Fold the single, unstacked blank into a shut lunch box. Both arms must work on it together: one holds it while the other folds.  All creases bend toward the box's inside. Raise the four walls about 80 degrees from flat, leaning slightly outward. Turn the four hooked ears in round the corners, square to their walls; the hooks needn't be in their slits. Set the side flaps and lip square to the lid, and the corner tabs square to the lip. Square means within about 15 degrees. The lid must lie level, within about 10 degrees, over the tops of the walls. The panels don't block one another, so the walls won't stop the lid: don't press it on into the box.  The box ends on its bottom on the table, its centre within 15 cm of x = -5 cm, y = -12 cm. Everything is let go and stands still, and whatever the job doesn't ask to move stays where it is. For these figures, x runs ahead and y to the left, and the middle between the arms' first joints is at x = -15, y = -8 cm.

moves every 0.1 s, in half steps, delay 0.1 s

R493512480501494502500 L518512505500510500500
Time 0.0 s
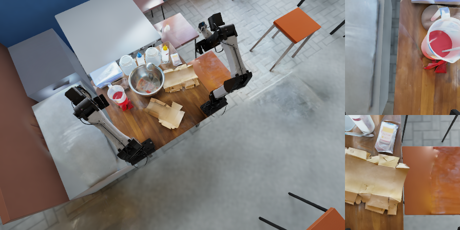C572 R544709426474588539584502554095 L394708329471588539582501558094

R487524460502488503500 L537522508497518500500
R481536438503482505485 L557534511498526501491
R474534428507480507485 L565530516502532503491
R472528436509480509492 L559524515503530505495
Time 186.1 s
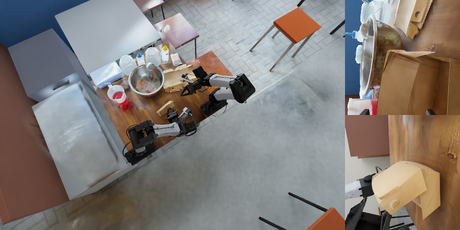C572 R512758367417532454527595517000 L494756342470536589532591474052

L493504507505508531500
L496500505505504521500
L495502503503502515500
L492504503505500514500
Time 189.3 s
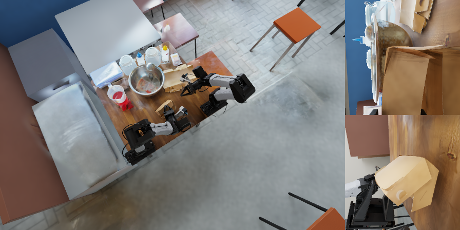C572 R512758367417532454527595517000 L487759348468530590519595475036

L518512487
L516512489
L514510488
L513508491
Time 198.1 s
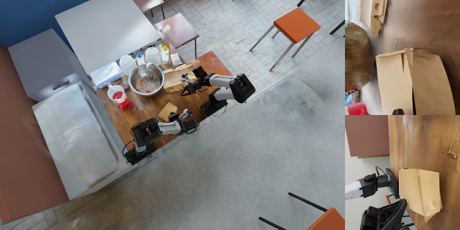C572 R512758367417532454528595517000 L496769341472553580536583457000

hold
R497502500499506491500 L502496499
R493502500499514481500 L502494499
R487506499500522468500 L507488493499500498500
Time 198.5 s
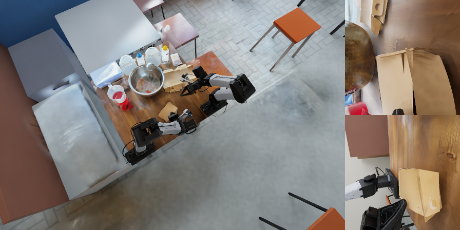C572 R511758367418534455530594517000 L496769341472553580535583457000

R482510503499530460500 L512484489495500496500
R477516509496538452500 L523484484491500494500
R473520514495544447500 L531484478487500492500
R468522517497548446500 L533496474481500491500
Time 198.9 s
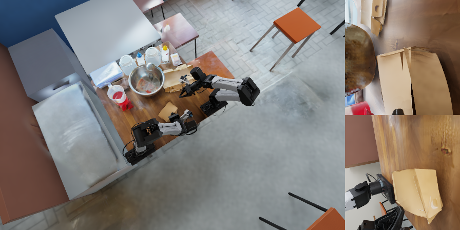C572 R509758364421547461545588515000 L497767340472554580533583456000

R467522519498550448500 L530508469477500492500
R463526521501552448500 L523522470474498494500
R462528522502552450500 L523528470474498494500
R459528519503552452500 L519532475473498492500
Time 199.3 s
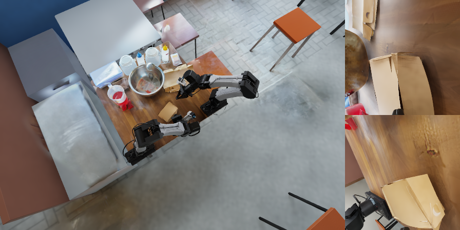C572 R503760362431566471568573506000 L502768337475560576534579449000

R458528517503552452500 L515534480474500491500
R458528513506550452500 L509536484477500492500
R460528509506550452500 L505536487478500493500
R463528506506546457500 L501538492481500494500
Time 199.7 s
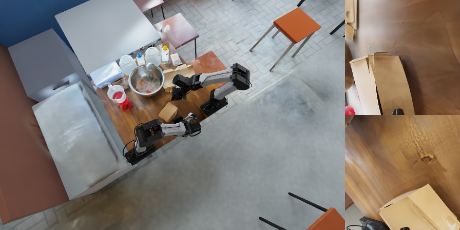C572 R494764361445582482584554492000 L504772334476567570535573442000

R469530505505542462500 L495538493482500495500
R476530504506532474500 L493532500488498496500
R482528503506522484500 L494526502489498495500
R489520505506516491500 L497520502492498496500
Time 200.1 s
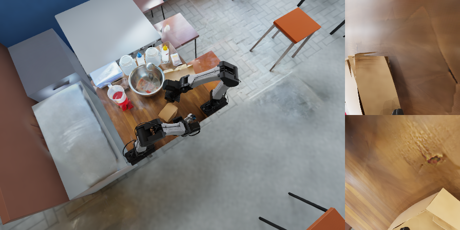C572 R487767359457590489590540480000 L503776333477570567534570438000

R486514505505512494500 L496516501492498496500
R483510504506508498500 L497512500492498496500
R482510503506506498500 L496512501493498497500
R487512502506506498500 L496512501493498497500
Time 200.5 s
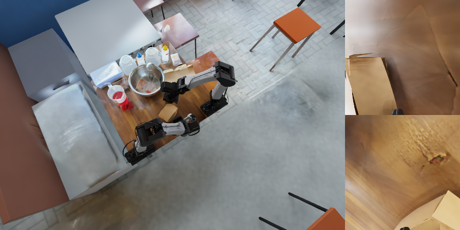C572 R485770358460591490590537478000 L503777334478571567535570437000

R484510501507506500500 L494512499493498497500
R481510501507506500500 L494512499493498497500
R482508503507506500500 L494512499493498497500
R485506506506506501500 L496510498493496497500
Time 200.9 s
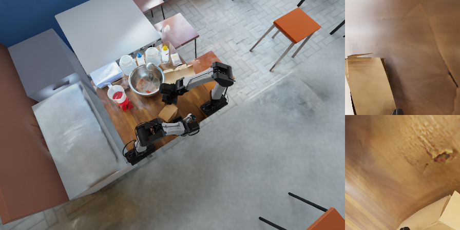C572 R484771357461591491590537477000 L503777334478571567534570437000

R491504509506506501500 L496510498493496497500
R494504509506504501500 L496508498494498499500
R497504510507504500500 L499506498
R497504510507504500500
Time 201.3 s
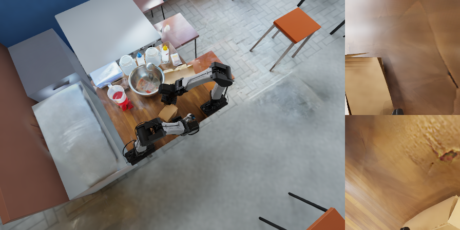C572 R483771357460591491590537477000 L502778334478573565535568436000

R497504507504504499500
R498502504
hold
hold
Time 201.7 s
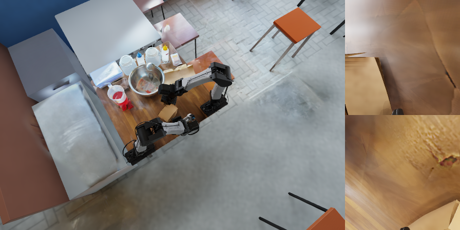C572 R482772358460592493590537476000 L502778334478573564536568435000

hold
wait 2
R501506502 L497498502
R503512500 L495498503
R504516502 L493498505
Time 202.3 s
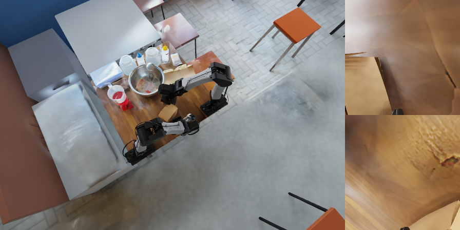C572 R482772358460591494589538476000 L502779334477573564535568435000

R507520503 L495496506
R511520502 L496494508
R514522502 L496492508
R516520501 L499492508
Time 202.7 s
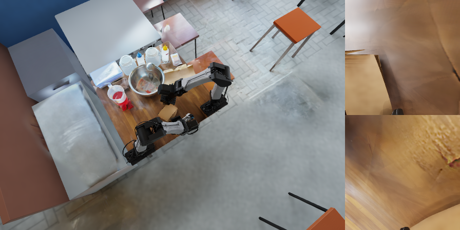C572 R481772358458591494589539476000 L501779334476573564535568435000

R516518501 L499490508
R516518501 L499488508
R516518501 L499488508
R514514502 L501486509503502493500
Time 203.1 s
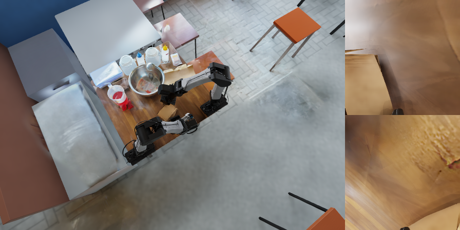C572 R481773358459591494589539476000 L499780335475573563535568435000

R508508501 L502484510503502493500
R507506500 L504482509503502493500
R506504498 L507482507503502493500
R506504498 L508482504503502493500
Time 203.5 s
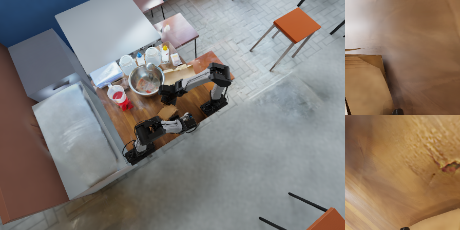C572 R482774358459591494589538476000 L498781336475573563534568435000

L508482504503502493500
L507482503503502493500
L508482504503500493500
L507484503
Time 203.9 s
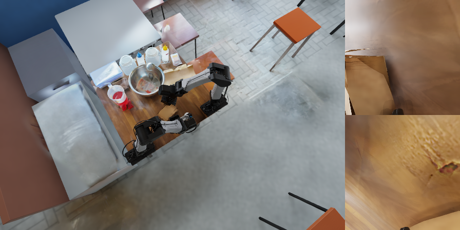C572 R482774358460591494589538476000 L498780336477573564535568435000

L504492502
L503496500
L503498500
L503496500
L503498500
L503498500
L504498502
L504498502
L504498502
L504498502
hold
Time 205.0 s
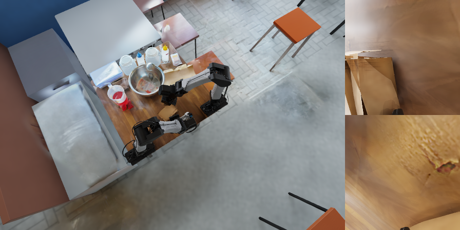C572 R483775357460592493590537476000 L499779336478573564536567436000

hold
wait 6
R495494503 L502500496
R493490505 L506498491
R495480503 L511496485
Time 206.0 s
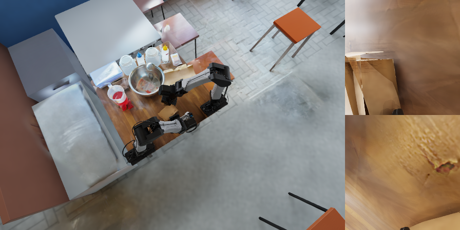C572 R483775357461592493590537477000 L499778337478573564537567436000

R493468505 L517496479
R505460511 L521490471
R514452517 L520486466
R529446524500496514500 L515478465497502507500
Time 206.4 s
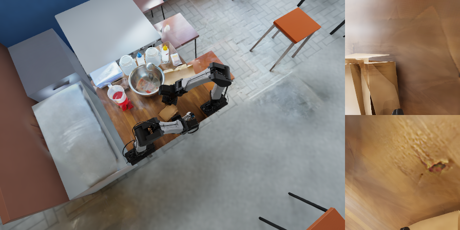C572 R485774358463593493591535477000 L503776335480573565539567437000

R542448525502490520500 L506474464499500508500
R553458524502482530500 L500464466497500510540
R549460522502474538500 L497454468499500508540
R541458517502468548500 L491444472499500508540
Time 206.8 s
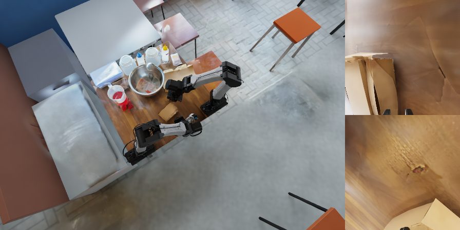C572 R493768362456589492588542480000 L506771331480574565539567436027

R529452514502464552500 L484438474499500506540
R525452507503460557540 L479436480499500506540
R523450506503458557540 L476438483500502507529
R523454501506458557540 L475444486499502508512
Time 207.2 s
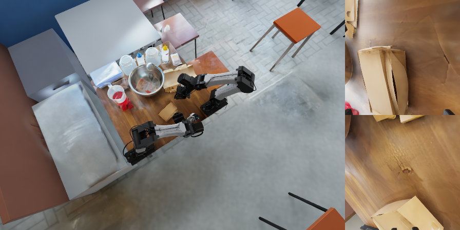C572 R503765366440579486580559490027 L506761328479574565540567437086

R522454497506456557540 L474450487499502508500
R509460489505464545540 L480466489499502508500
R506460488505464545529 L481470491499502508500
R506460488505464545513 L483474493499504508500
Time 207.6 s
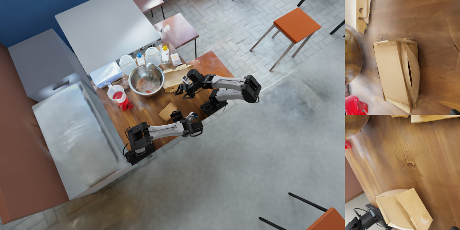C572 R509762368428565477567574500086 L504754328479573564539567437094

R508464494505468543505 L485476493499504506500
R506462491507468541500 L485476493
R505464487507468541500 L489480495501504504500
R509468489504470541500 L491482494499504506500
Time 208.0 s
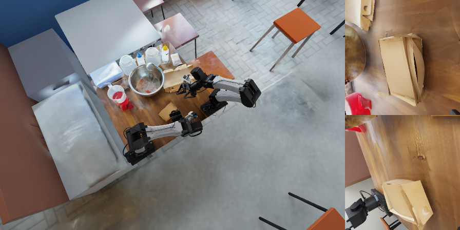C572 R511760368422554469555583507094 L502750327478573564539567437094

R506472488505474535500 L494486495499504506500
R506472488506470540500 L494484495499504506500
R511470488505468545500 L492484496499504506500
R508474490505474538500 L492486496501504504500
